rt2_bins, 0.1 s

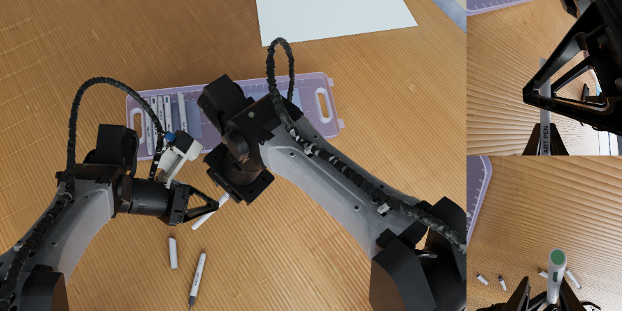R 315 9 93, -2 25 -97, -75 -64 -15, 31. L 289 40 93, -5 -86 -50, -48 -42 77, 11. Camera 76 22 798, 39 -4 -92, -10 -99 0

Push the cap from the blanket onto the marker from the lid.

0 128 127 135 128 127 135 139 132 128 128 135 127 129 255
